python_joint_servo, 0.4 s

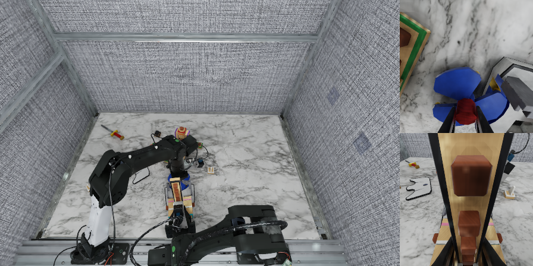R joints 96 104 56 -38 74 86, 130 11 103, 95 12 -29, 12 -99 0, 31. L joints -43 121 95 -64 0 28, 294 28 45, 0 0 -100, -95 -32 0, 24. Camera -128 -60 869, 64 -1 -77, 0 -100 1
right.servo_j([1.676, 1.810, 0.971, -0.669, 1.284, 1.508])
right.gripper.move(0.031)
left.servo_j([-0.747, 2.108, 1.657, -1.113, -0.002, 0.495])
left.gripper.move(0.024)

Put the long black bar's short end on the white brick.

right.servo_j([1.669, 1.810, 0.944, -0.604, 1.369, 1.518])
right.gripper.move(0.000)
left.gripper.move(0.000)
